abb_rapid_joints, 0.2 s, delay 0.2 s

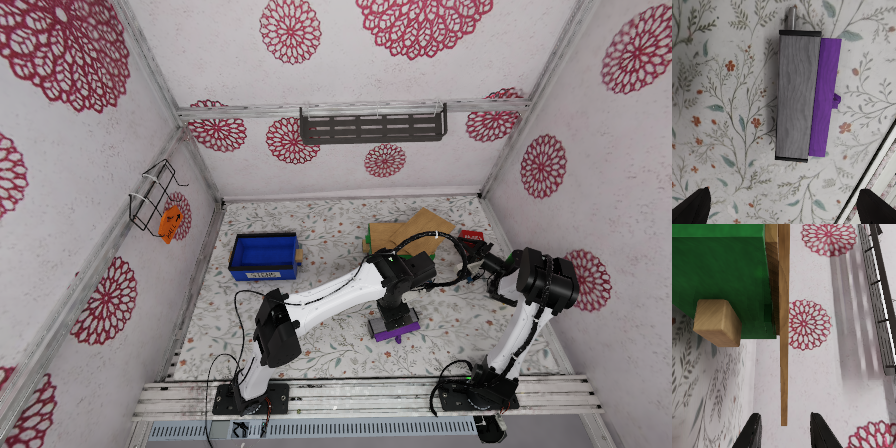R joints -28 127 46 78 -71 -90, 434 -357 98, 73 68 0, 1 0 100, 30. L joints -64 118 116 -80 -3 8, 186 -72 161, 12 -9 -99, -95 -29 -8, 91. Camera -115 52 888, 64 1 -77, -2 -100 -3
T_ROB_R: MoveAbsJ [-28.5,126.8,46.4,78.2,-70.8,-90.3], vmax, fine, tool0;
T_ROB_R: g_MoveTo 30.4;
T_ROB_L: MoveAbsJ [-64.1,118.0,115.5,-79.7,-3.0,8.1], vmax, fine, tool0;
T_ROB_L: g_MoveTo 90.8;

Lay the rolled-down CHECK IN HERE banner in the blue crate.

T_ROB_L: MoveAbsJ [-64.4,126.4,111.8,-75.6,0.7,9.6], vmax, fine, tool0;
T_ROB_L: g_MoveTo 91.5;
